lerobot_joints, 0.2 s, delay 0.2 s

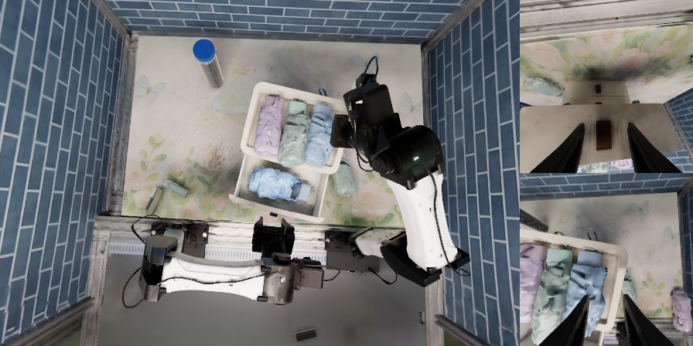R joints 30 95 121 -90 12 28, 314 -167 336, 46 4 -89, -1 -100 -5, 44. L joints -95 102 95 -88 -33 89, 69 -9 204, 55 2 -83, 5 100 6, 56. Camera 124 24 926, 11 1 -99, 5 -100 -1
{"right_j1.pos": 30.2, "right_j2.pos": 95.2, "right_j3.pos": 121.3, "right_j4.pos": -90.1, "right_j5.pos": 12.3, "right_j6.pos": 27.5, "right_grip.pos": 48, "left_j1.pos": -94.8, "left_j2.pos": 101.7, "left_j3.pos": 95.5, "left_j4.pos": -88.0, "left_j5.pos": -33.0, "left_j6.pos": 88.6, "left_grip.pos": 61}

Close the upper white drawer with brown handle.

{"right_j1.pos": 26.0, "right_j2.pos": 99.2, "right_j3.pos": 121.6, "right_j4.pos": -87.4, "right_j5.pos": 13.0, "right_j6.pos": 30.7, "right_grip.pos": 47, "left_j1.pos": -94.8, "left_j2.pos": 101.7, "left_j3.pos": 95.5, "left_j4.pos": -88.0, "left_j5.pos": -33.0, "left_j6.pos": 88.6, "left_grip.pos": 61}
